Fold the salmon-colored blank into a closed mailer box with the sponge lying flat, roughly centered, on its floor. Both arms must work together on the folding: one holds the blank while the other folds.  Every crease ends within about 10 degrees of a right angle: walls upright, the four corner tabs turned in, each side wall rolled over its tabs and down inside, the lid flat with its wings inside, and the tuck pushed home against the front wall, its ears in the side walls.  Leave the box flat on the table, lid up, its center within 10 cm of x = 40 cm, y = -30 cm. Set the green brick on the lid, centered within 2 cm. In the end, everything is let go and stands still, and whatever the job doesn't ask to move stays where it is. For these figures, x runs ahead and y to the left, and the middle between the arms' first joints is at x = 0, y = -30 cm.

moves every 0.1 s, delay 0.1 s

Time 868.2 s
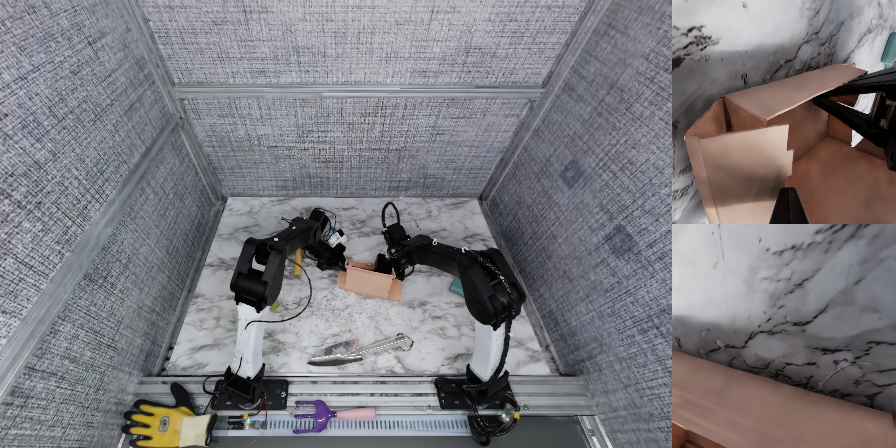C550 R536718369464592513591538482000 L511707369572567482565426485000

R508512498499500497500 L505501496
R508512498499500497500 L504501497
R508512498499500497500
R508512498499500497500
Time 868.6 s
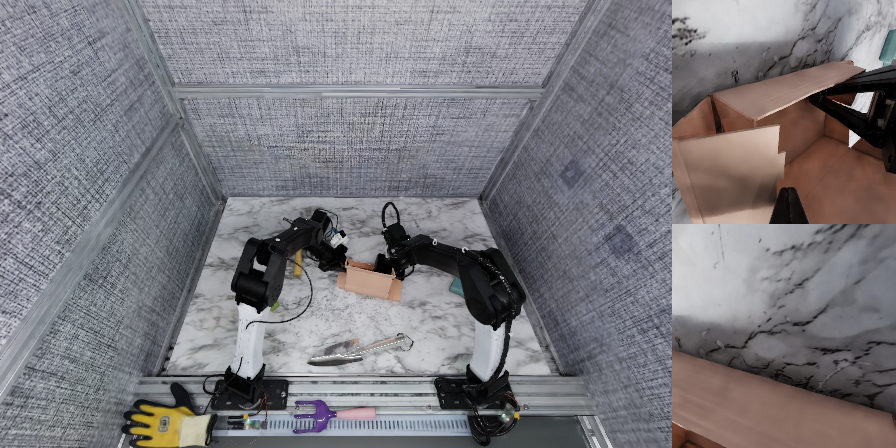C550 R536718369464592513591538482000 L513707368572566481565425486000

R508512498499500497500
R508512498499500497500
R508512498499500497500
R508512498499500497500
R508512498499500497500 L501501500
R508512498499500497500 L502501500500500502500
R508512498499500497500 L499502502501500506500
R508512498499500497500 L495503504502500509500
R508512498499500497500 L490504507503500514500
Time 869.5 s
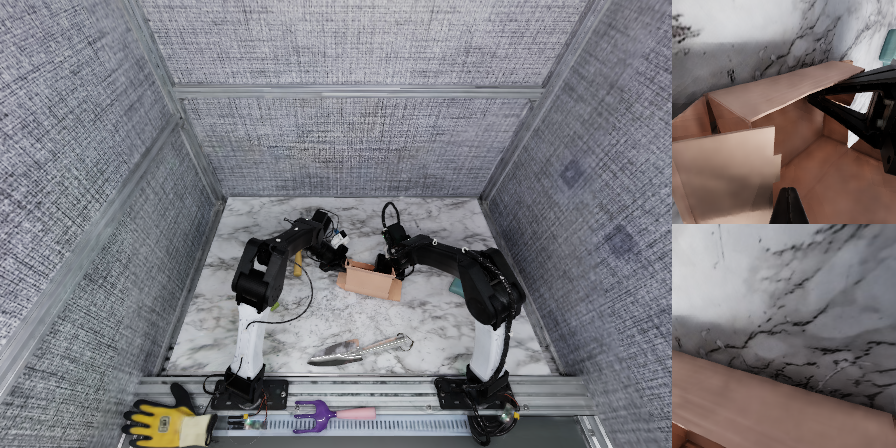C550 R536718369464592513591538482000 L513707368572567481566426485000

R508512498499500497500 L486505509504500517500
R508512498499500497500 L487506507503500515500
R508512498499500497500 L486510504503500515500
R508512498499500497500 L485513502502500515500
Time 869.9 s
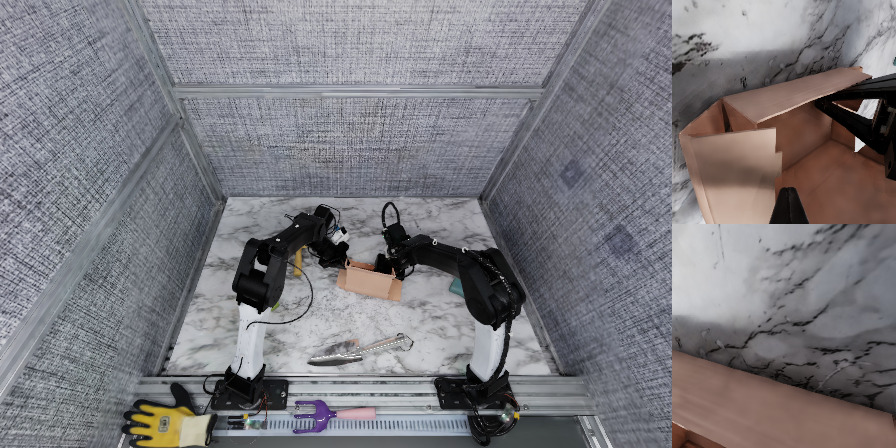C550 R536718369464592513591538482000 L511706370565574483573433483000

R508512498499500497500 L486512503502501514500
R508512498499500497500 L486510505503501513500
R508512498499500497500 L486510506503501512500
R508512498499500497500 L487512504502501510500
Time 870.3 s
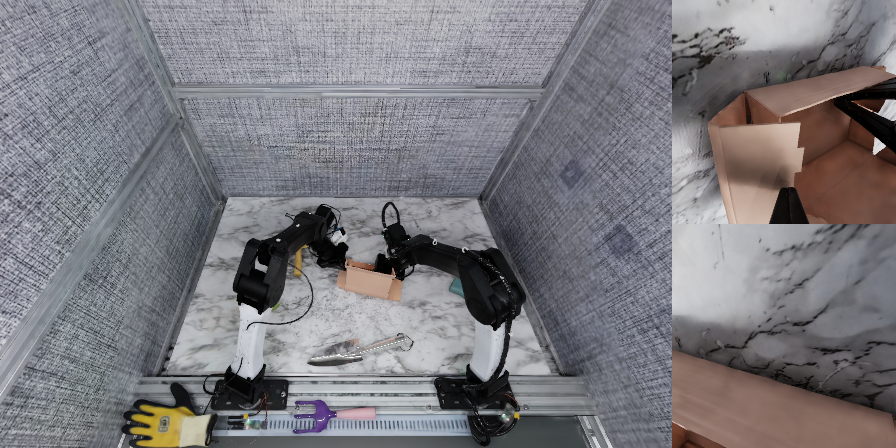C550 R536718369464592513591538482000 L509707370558580485578440482000

R508512498499500497500 L489510503501501508500
R508512498499500497500 L492509503501501507500
R508512498499500497500 L493508503501501506500
R508512498499500497500 L493508503501501505500
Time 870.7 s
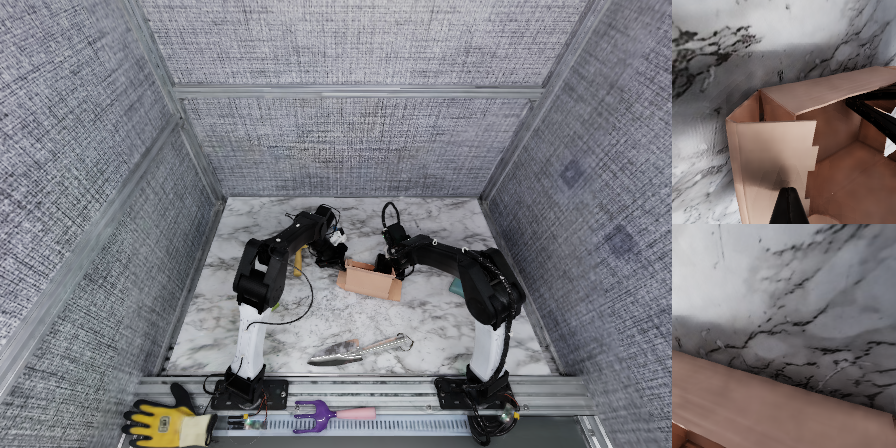C550 R536718369464592513591538482000 L508708370556582485580442482000

R508512498499500497500 L494507503501501505500
R508512498499500497500 L495507503501501504500
R508512498499500497500 L496507502500501503500
R508512498499500497500 L497507500
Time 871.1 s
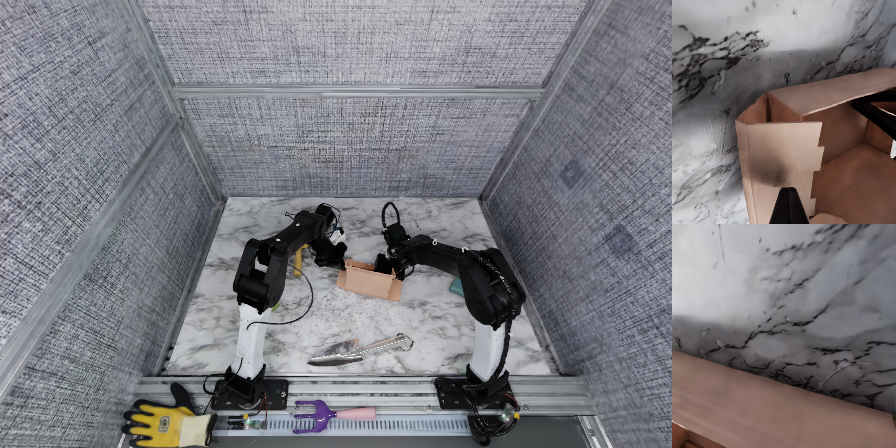C550 R536718369464592513591538482000 L507708371553584486581445480000

R508512498499500497500 L498506499
R508512498499500497500 L499503500
R508512498499500497500
R508512498499500497500
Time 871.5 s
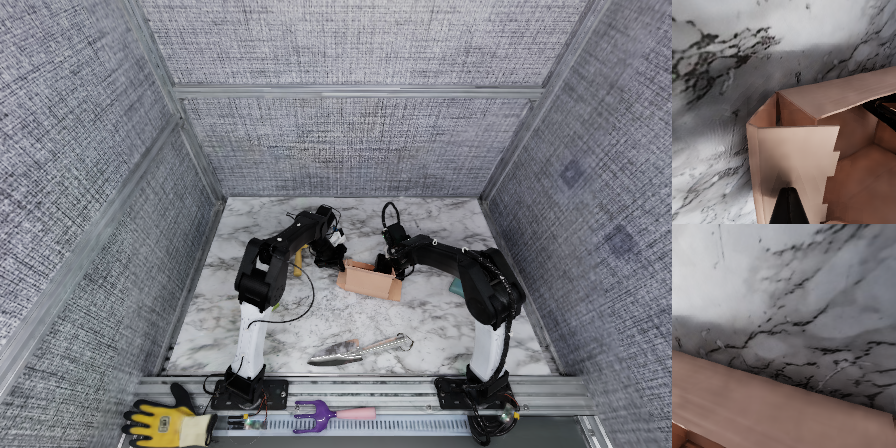C550 R536718369464592513591538482000 L506710371552584485582446480000

R508512498499500497500
R508512498499500497500 L500494507500500503514
R508512498499500497500 L499489513501500506506
R508512498499500497500 L498487515502500513515
R508512498499500497500 L495489510502500520510
R508512498499500497500 L495492503501500525524
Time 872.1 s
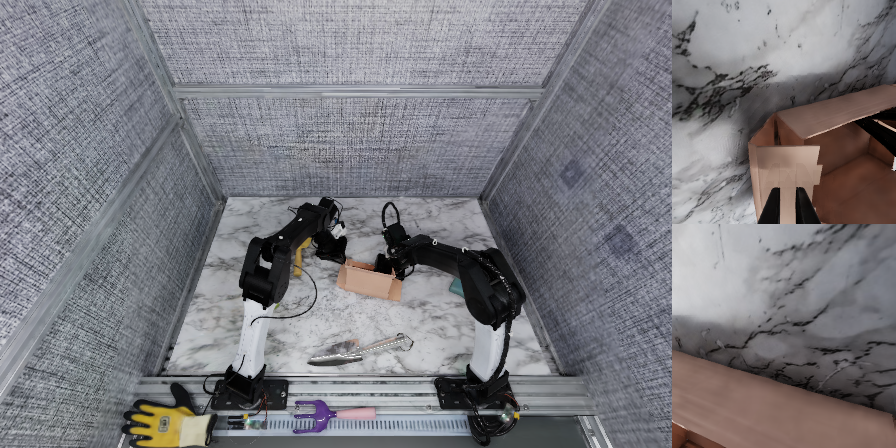C550 R536718369464592513591538482000 L507705378545588489586453477018

R508512498499500497500 L495495498500499528516
R508512498499500497500 L494499494499498528521
R508512498499500497500 L492501492498497528513
R508512498499500497500 L492506487498496527515
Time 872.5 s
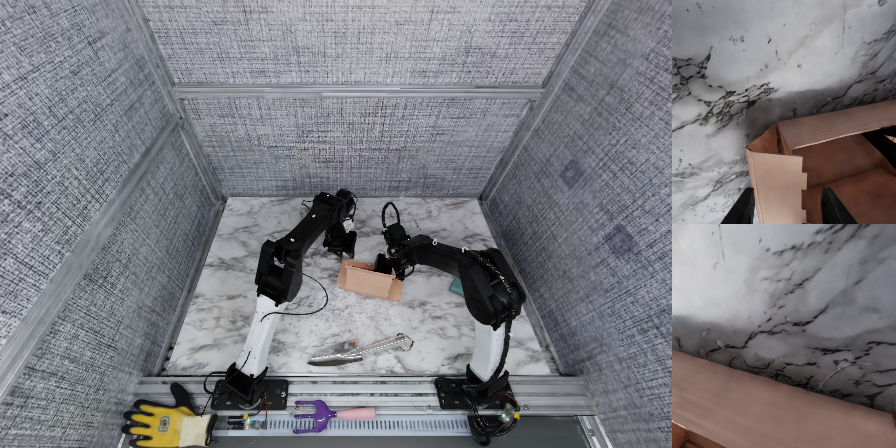C550 R536718369464592513591538482000 L510702380524597493593475473045

R508512498499500497500 L492509484499496526509
R508512498499500497500 L490516484498496520505
R508512498499500497500 L490521489499496513500
R508512498499500497500 L489525495499496508500
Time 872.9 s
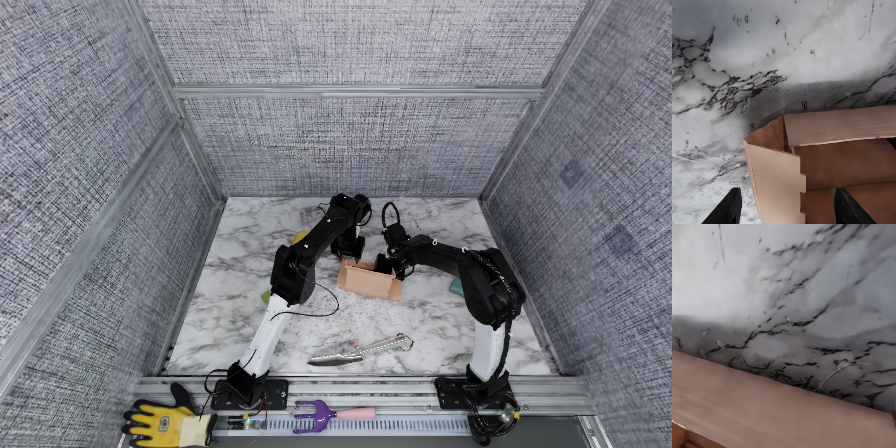C550 R536718369464592513591538482000 L511706376506600492595492471054

R508512498499500497500 L491525499500496505500
R508512498499500497500 L496511504504496502500
R508512498499500497500 L499507506505496500500
R508512498499500497500 L499505505504497500500
